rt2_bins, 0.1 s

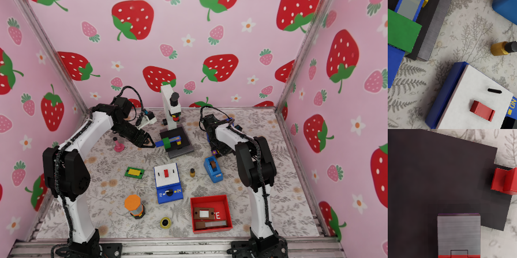R 431 -228 47, 27 -37 -89, -81 -59 0, 23. L 383 120 167, 2 -60 -80, -68 -59 43, 57. Camera -141 -67 884, 64 -1 -77, -2 -100 -1

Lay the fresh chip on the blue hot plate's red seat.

0 123 132 129 122 122 138 255 123 126 132 124 139 137 101
